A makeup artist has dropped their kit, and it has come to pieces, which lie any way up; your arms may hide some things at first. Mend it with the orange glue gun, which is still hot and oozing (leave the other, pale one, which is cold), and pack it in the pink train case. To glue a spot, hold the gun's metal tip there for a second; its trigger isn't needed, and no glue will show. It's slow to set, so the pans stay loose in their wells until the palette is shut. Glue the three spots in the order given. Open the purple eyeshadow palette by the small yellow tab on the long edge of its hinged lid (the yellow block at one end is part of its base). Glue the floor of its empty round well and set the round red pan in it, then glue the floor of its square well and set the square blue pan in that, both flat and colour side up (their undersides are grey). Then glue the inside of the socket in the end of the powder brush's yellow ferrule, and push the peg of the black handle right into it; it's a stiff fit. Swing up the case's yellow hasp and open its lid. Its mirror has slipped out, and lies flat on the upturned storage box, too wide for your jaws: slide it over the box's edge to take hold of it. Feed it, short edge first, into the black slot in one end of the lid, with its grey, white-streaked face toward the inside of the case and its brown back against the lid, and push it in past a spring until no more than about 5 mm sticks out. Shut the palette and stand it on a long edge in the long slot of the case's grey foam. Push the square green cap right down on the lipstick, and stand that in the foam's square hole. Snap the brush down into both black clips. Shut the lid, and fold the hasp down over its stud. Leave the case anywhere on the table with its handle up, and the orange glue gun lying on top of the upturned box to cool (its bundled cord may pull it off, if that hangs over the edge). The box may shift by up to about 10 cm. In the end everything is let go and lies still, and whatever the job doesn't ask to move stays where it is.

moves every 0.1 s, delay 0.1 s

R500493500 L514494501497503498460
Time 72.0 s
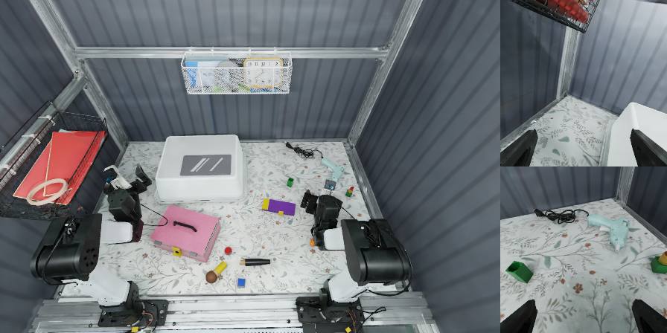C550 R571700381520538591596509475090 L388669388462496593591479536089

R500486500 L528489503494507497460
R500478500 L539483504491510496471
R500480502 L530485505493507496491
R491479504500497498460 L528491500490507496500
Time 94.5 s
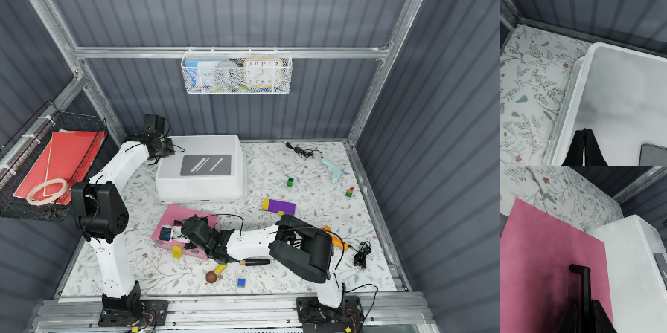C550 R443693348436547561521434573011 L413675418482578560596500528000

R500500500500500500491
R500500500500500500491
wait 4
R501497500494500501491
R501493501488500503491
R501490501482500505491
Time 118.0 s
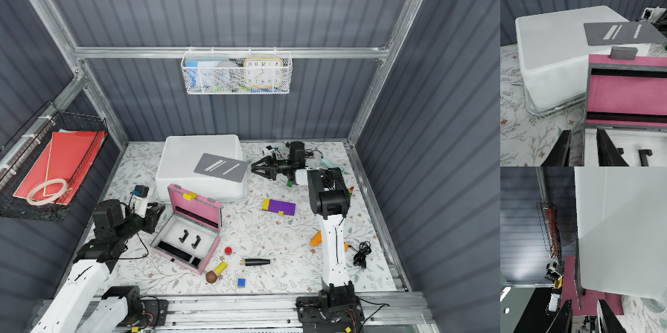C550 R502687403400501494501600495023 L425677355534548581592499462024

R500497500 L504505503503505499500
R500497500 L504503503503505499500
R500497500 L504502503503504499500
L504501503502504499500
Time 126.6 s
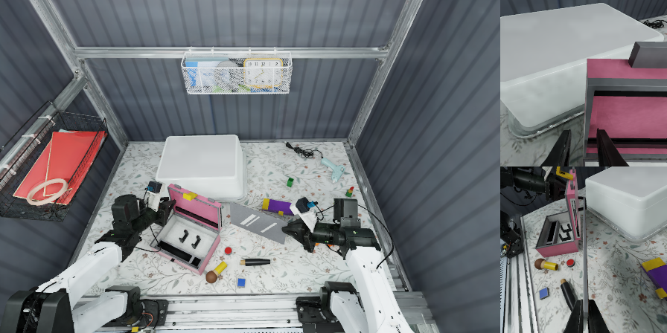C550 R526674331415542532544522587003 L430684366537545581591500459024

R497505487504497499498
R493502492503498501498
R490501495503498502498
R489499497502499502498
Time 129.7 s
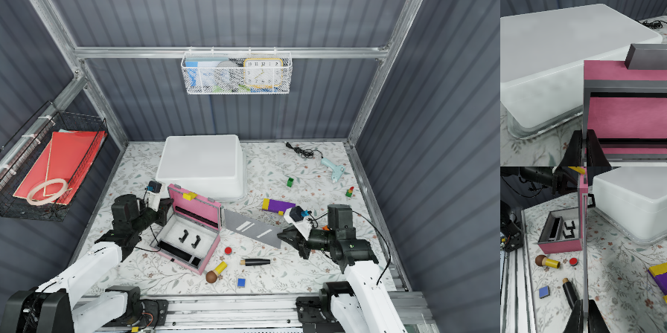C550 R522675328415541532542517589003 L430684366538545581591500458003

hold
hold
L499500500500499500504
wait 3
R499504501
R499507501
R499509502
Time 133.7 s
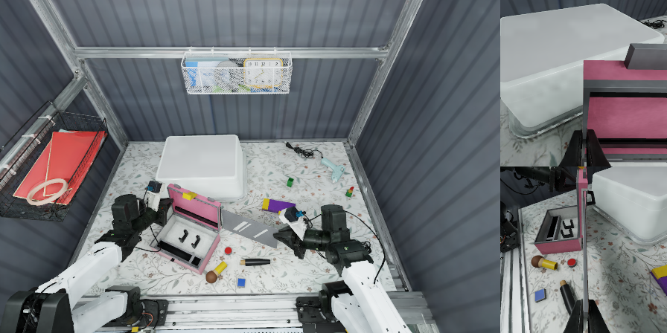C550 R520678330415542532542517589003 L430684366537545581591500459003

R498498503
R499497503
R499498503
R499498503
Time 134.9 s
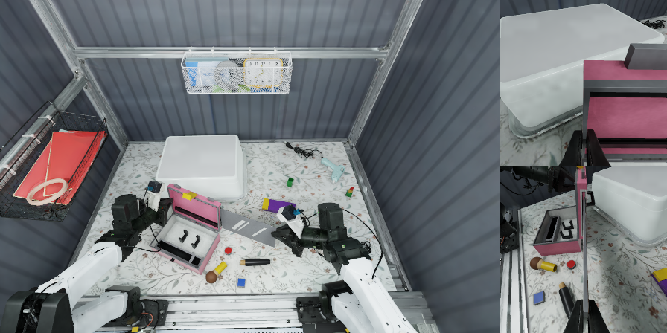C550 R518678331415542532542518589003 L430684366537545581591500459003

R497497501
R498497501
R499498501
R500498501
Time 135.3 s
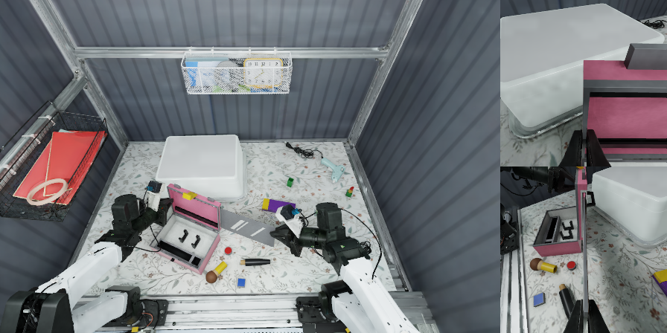C550 R517678331415542532542518589003 L430684366537545581591500459003

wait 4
R501495502501499501498
R502491503
R502491502
R501491501502498501498
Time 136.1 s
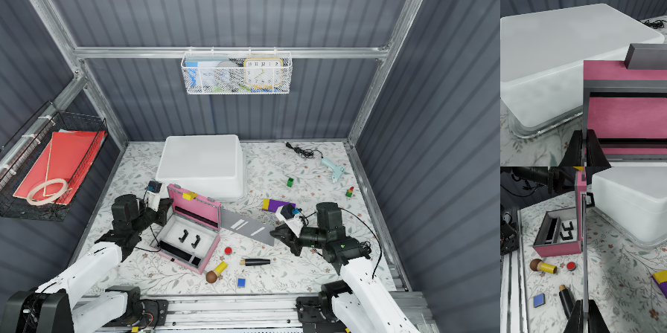C550 R517677332415542532542517589003 L430684366537545581591500459003

R499498500502498502498
R497500500502498504498
R497501500502498504498
R495502501503499504498
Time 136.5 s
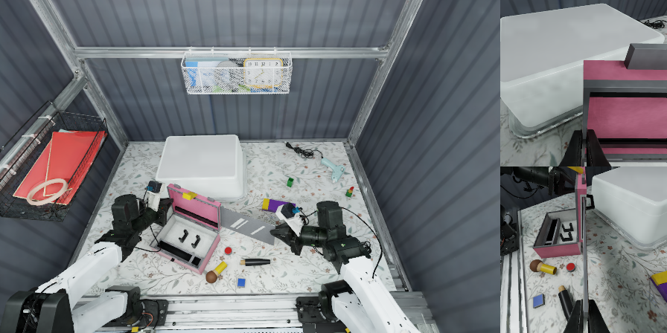C550 R517677332415541532542517589003 L430684366537545581591500459003

R493503501502499505498
R492504502502499505498
R492505502502500505498
R494503502502500504498
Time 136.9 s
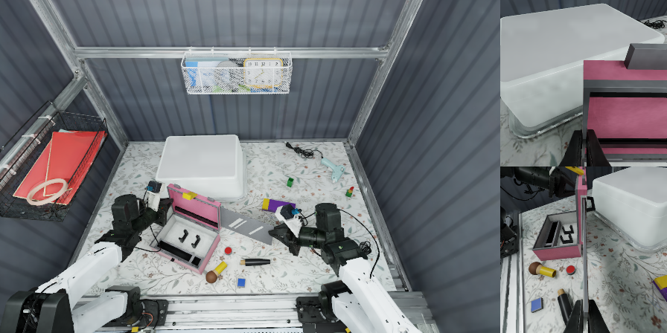C550 R516679332413538533541517590003 L430684366537545581591500459003

R496501501502500503498
R498500501
hold
hold
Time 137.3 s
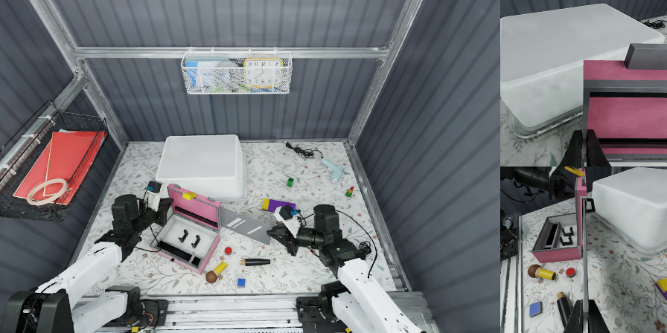C550 R515679333413537533541518589003 L430684366537545581591500459003

hold
hold
R494502502501500502498
R489504503501500503498
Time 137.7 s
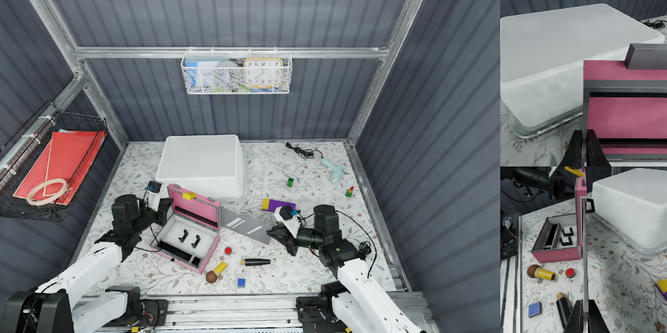C550 R514680333412535533541517590003 L430684366537545581591500459003

R484503506502500503498
R480500509
R474499512
R469498514
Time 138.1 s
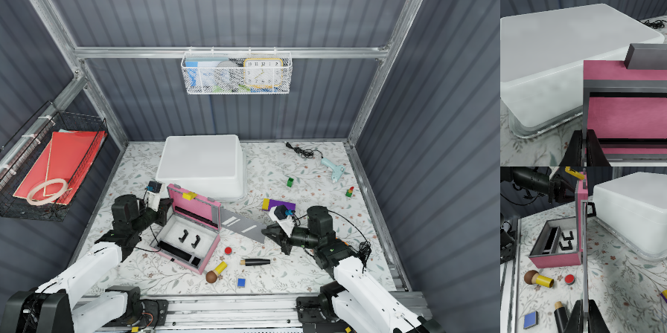C550 R509681335412533533540517590003 L430684366537545581591500459003

R465497516
R463496517
R462497517
R462498517
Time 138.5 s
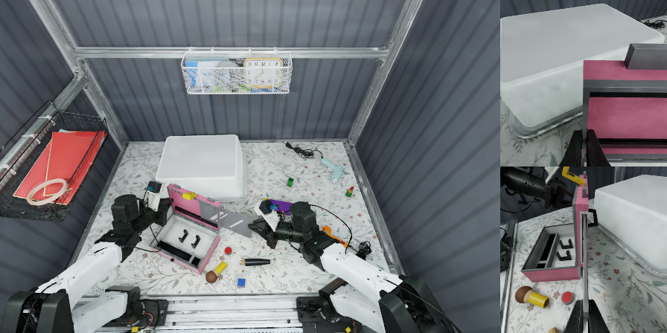C550 R497681340411533533540517590003 L429684366537545581591500459003

R464499516
R468499514
R474500511
R483501507
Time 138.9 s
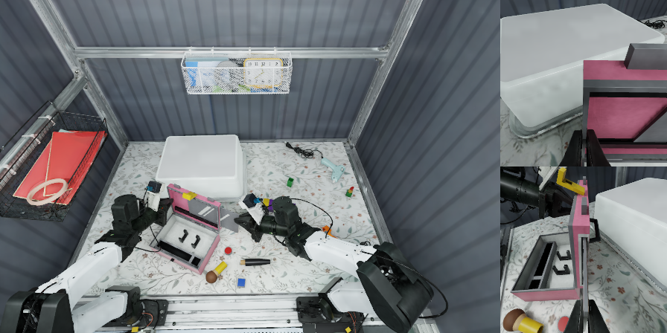C550 R487681345411532533540517590003 L429684366536545582591500459003

R486501506
R487501505
R486501506
R487501506
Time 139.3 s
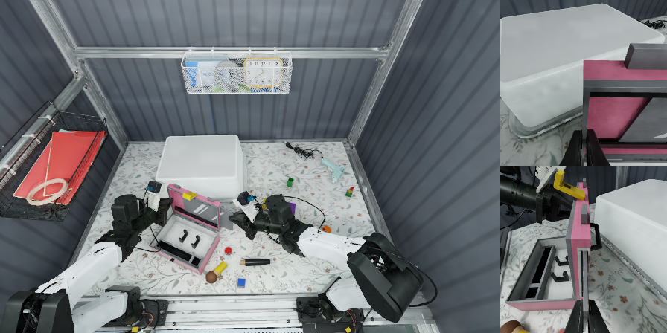C550 R483681347411532534540517590003 L429684366536545582591500459003

R488501505
R489501505
R489501505
R489501504
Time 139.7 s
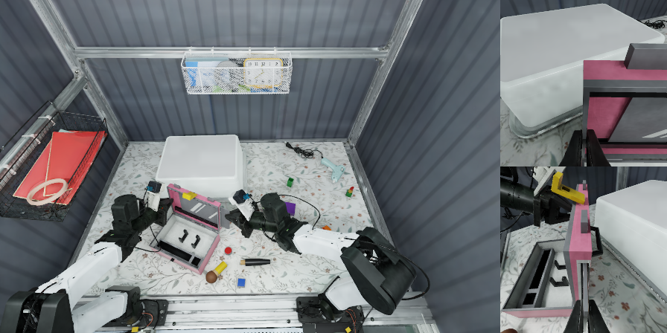C550 R480681348411532533540517590003 L429684366536545582591500459003

R492502503
R494502502
R496502501
R497502501
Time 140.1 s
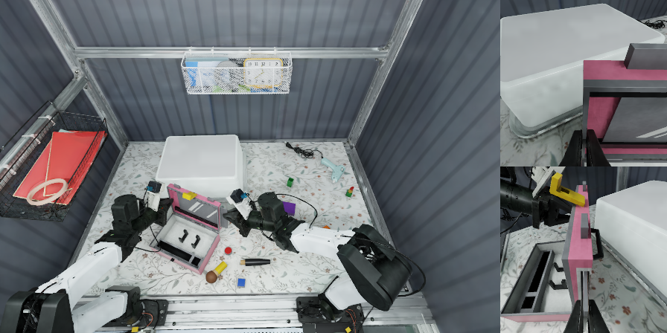C550 R479681349411532534540517590003 L429684366536545582591500459003

R497502501
R497502501
R497501501
R498502501
R500502500
R500502500
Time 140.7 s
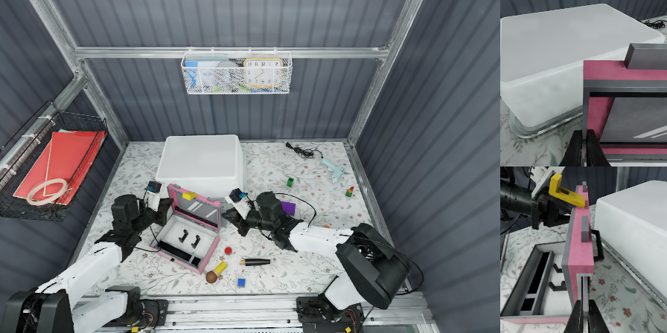C550 R478681349412533534540517590003 L429684366536545582591500459003

R501502500
R501502500
R501502500
R501502500
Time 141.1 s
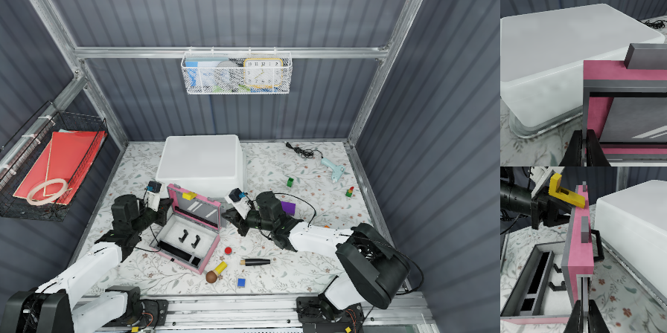C550 R478681349412533534540517590003 L429684366536545582591500459003

R501502500
hold
R501502500
R501502500500500499514
R501502500500500499510
R501502500500500499508
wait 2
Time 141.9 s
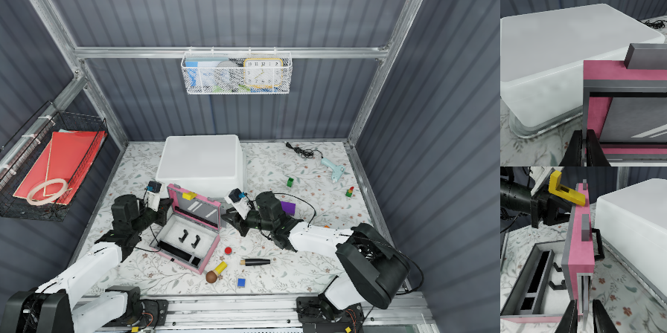C550 R478681349412534533540517590013 L429684366536545582591500459003

hold
R505500498
R509500497
R512500495
R514500493
R515501493
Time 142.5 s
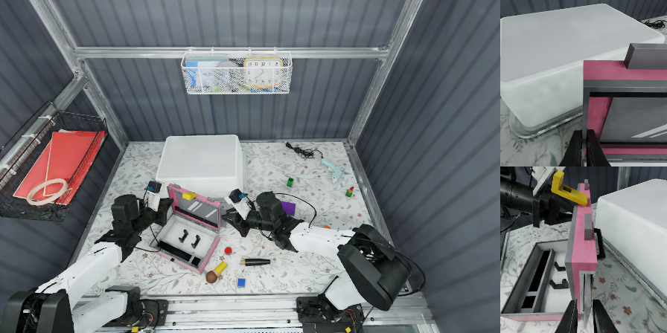C550 R479680348412533533540516590013 L429684366536545582591500459003

R515503494
R514504494
R511505495
R508505496
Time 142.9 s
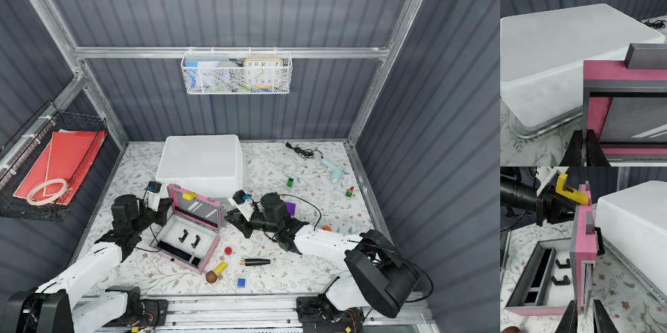C550 R481680347412533533540516590013 L429684366536545582591500459003

R507505497498500500487
R507504497498501500487
R507504498
R507505498
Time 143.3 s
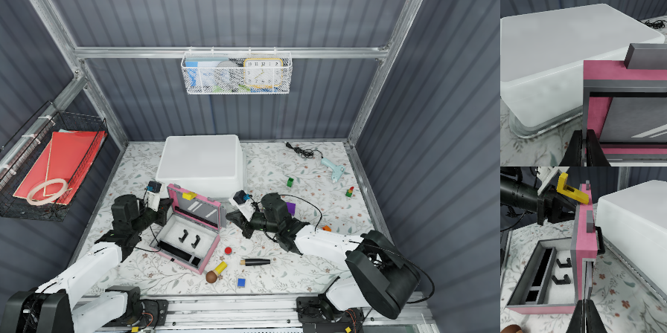C550 R482680346412533533539516590000 L429684366536545582591500459003

R505503498
R503501499
R499499500
R498499501
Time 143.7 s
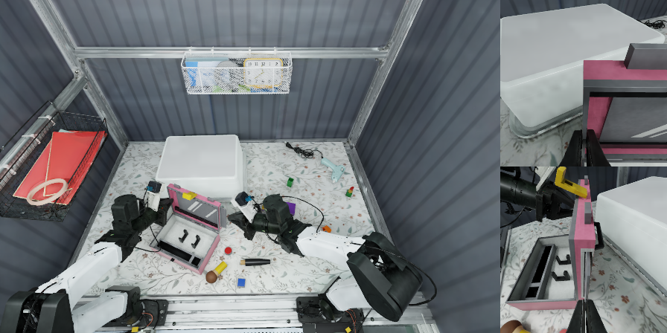C550 R483681346412534533540517590000 L429684366536545582591500459003

R498500501
R498500501
R498500501
R498500501
R498500501
R498500501
R498500501
R498500501
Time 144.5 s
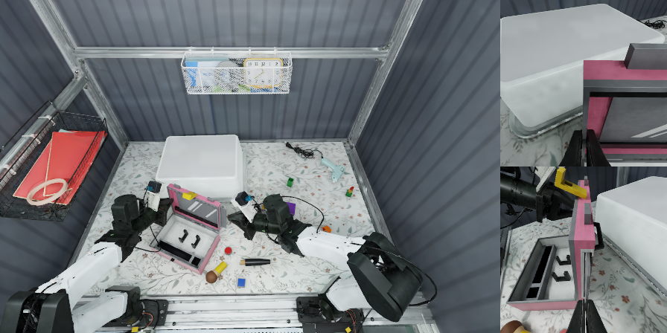C550 R483681346412534533540517590000 L429684366536545581591500459003

R498500502
R499499502
R499498502
R499496502
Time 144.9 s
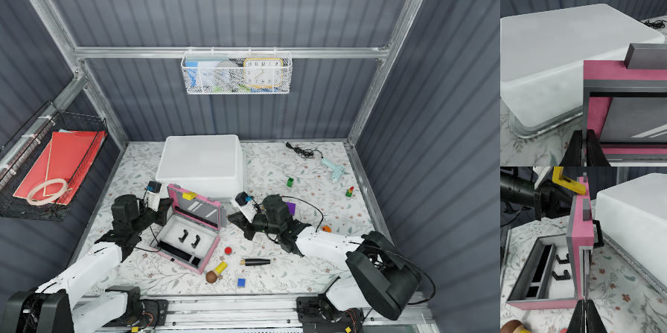C550 R483682346412534533540518590000 L429684366536545581591500459003

R499496502
R499497502
R499497502
R499498501
hold
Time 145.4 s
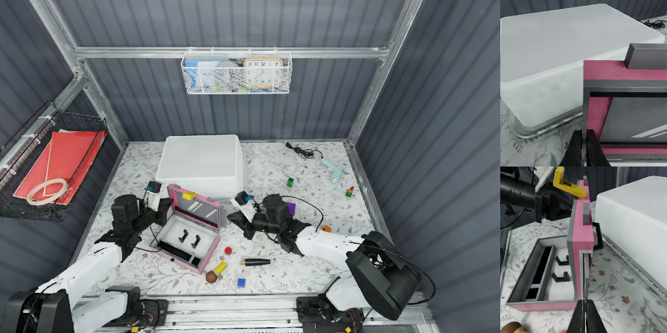C550 R482681346412533533540517590000 L429684366536545581591500459003

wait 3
R500501501
R500501502
R499501502
R498500501
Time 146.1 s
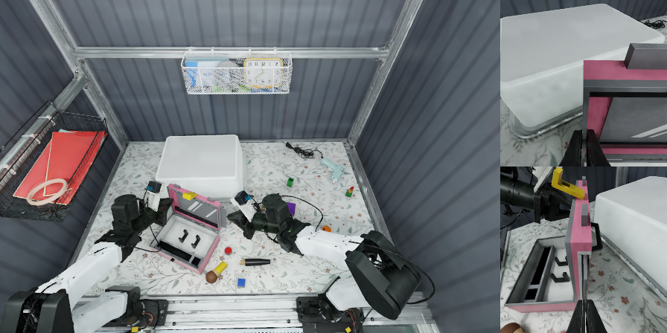C550 R482681347412534533541518590000 L429684366536545581591500459003

R497499501
R498499501
R498499501
R498499501
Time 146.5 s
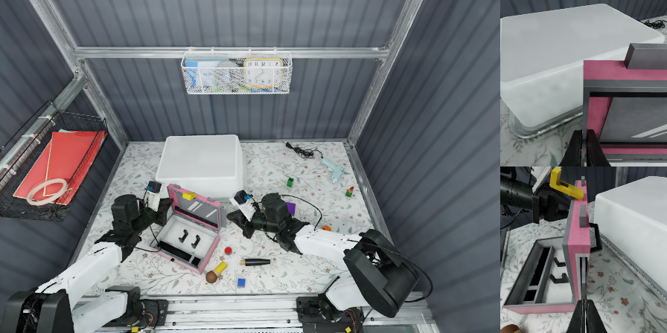C550 R482681347412534534541517590000 L429684366536545581591500459003

R498499501
R497499501
R497500500
R497500500
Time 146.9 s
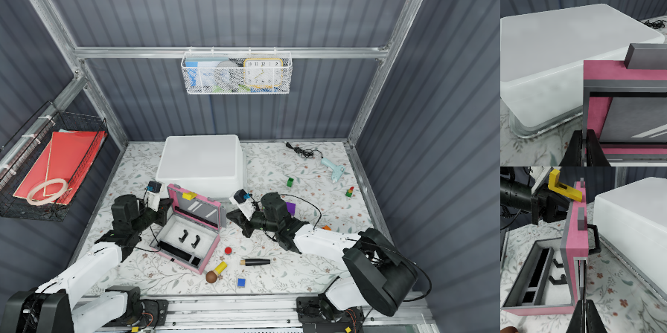C550 R481681348412534534541517589000 L429684366536545581591500459003

R494500500
R492500501
R492499501
R492498501
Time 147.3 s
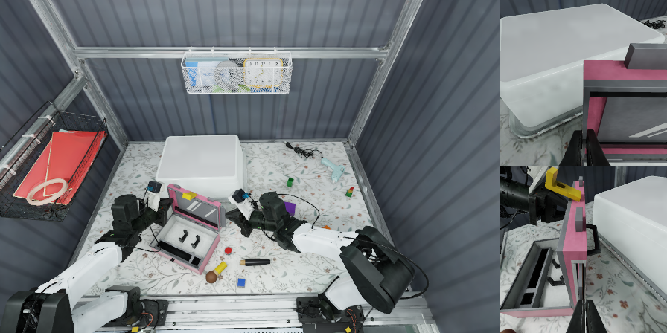C550 R480682349412534534541517589000 L429684366536545581591500459003

R491498501
R490497502
R490497502
R492496501
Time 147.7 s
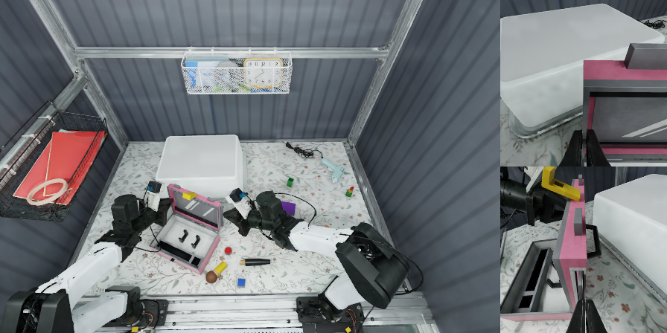C550 R478682350413535534541518589000 L429684366536545581591500459003

R494495500
R496495499
R496495499
R496495499
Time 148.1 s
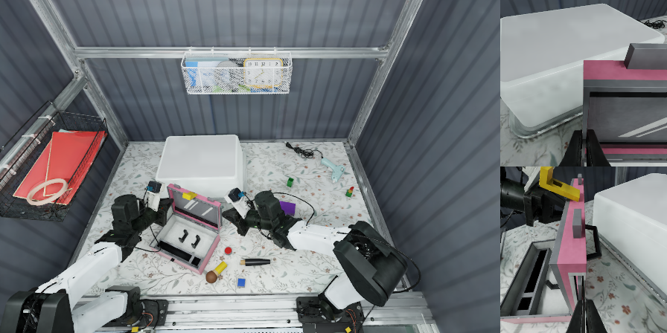C550 R478683350413535534542518589000 L429684366536545581591500459003

R496495499
R497495499
R498496500
R498496500
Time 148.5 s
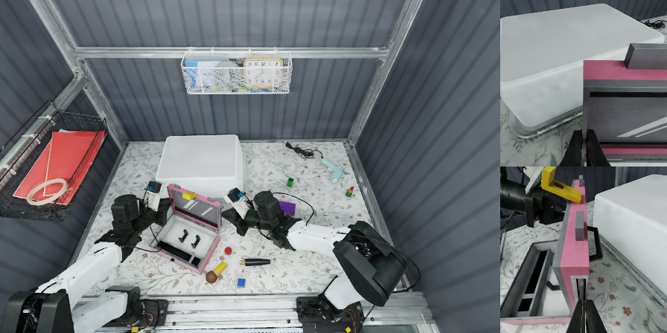C550 R477682350413535534542518589000 L429684366536545581591500459003

R499497500
R499496500
R498496500
R498496500
R499497500
R499497500
R499497500
R499497500
R512497494
R525497489
R527497488
R524507488 L501500500500500500518
R516521492496500494500 L501500500500500500518
R514530493494500492500 L500500500500500501512
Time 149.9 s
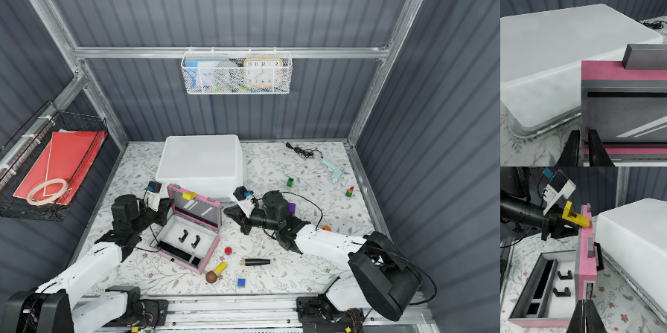C550 R480673348409525534538515591000 L431684365538545581591499458019

R514531494494501492500 L497501501
R514531495494501492500 L496501501
R514531495494501492500 L496501501
R512526496494501493500 L492496493
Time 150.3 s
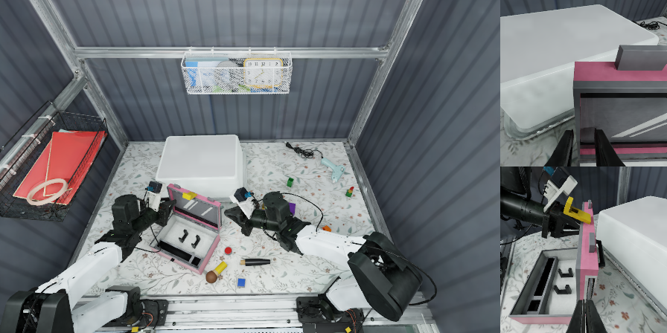C550 R481677347410528534539515591000 L431684365539545581590499457019

R508518497495501494500 L489493487
R504510498497500496500 L488490482
R502504498 L491496485
L494503486497500501500
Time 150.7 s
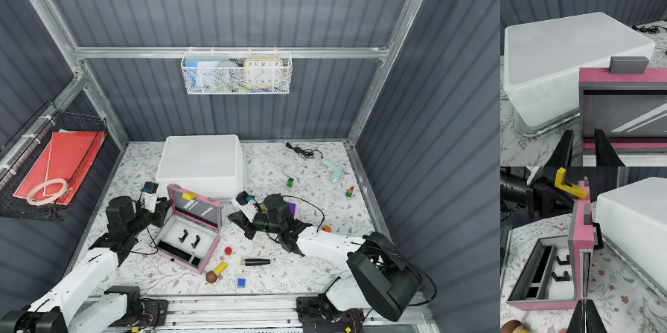C550 R483682346412534532540517590000 L428678362537542583591501459019

L495506486496501500500
R500497501 L494505486496501500500
R500497501 L494503487
R499498501 L496504487497501500500
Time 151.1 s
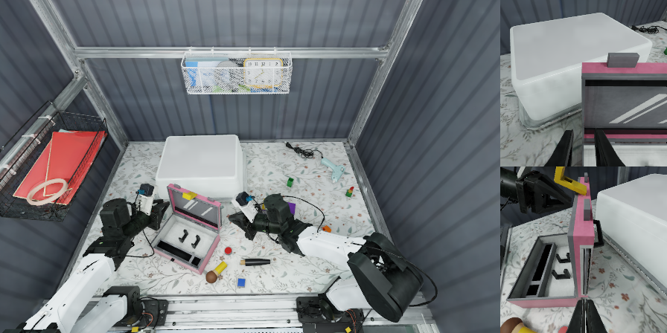C550 R484682346412535532540517590000 L427678359537543582591500459019

R499498501 L496503488
R499498501 L496502488
R499498501 L497503491
R499498501 L498504493
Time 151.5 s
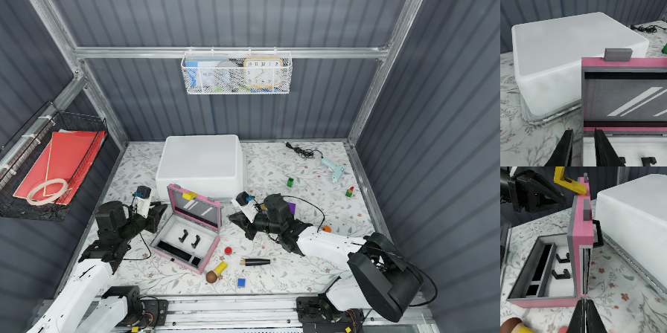C550 R484682346412535532540517590000 L426677356537543582591500459019

R499498501 L499505495
R499498500 L499504497
R499498501 L498502498
R499498501 L498502498
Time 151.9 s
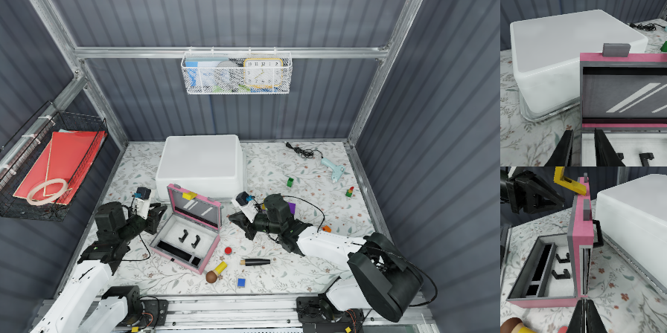C550 R484682346412535532540517590000 L426678356537544581591499459019

R499498501 L499502498
R499498501
R499498501
hold
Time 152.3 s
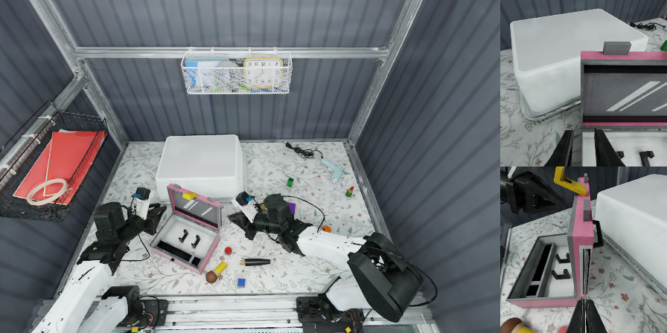C550 R484681346412534532540517590000 L426678355538544581591500458019

hold
R504506507496507498532
R509514513492514496532
R515521518489520494522
R519528520486524492500
